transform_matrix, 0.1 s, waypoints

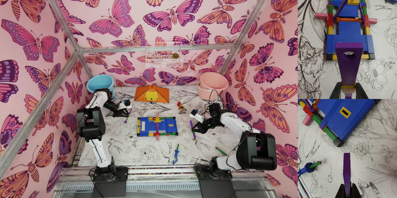R 237 -226 100, 8 57 -82, 65 -65 -39, 8. L 337 221 141, -10 -69 -71, -99 4 10, 18. Camera -118 65 872, 63 0 -78, -2 -100 -2
right matrix: 0.759 0.646 0.079 0.237 0.498 -0.654 0.569 -0.226 0.419 -0.392 -0.819 0.100; gripper: 0.008
left matrix: 0.037 -0.994 -0.103 0.337 -0.718 0.045 -0.694 0.221 0.695 0.100 -0.712 0.141; gripper: 0.018

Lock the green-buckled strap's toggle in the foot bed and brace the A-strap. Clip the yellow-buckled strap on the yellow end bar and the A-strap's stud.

right matrix: 0.462 0.876 0.137 0.247 0.520 -0.393 0.758 -0.176 0.718 -0.279 -0.637 0.125; gripper: 0.000
left matrix: 0.144 -0.986 -0.089 0.326 -0.402 0.024 -0.915 0.166 0.904 0.168 -0.393 0.146; gripper: 0.003
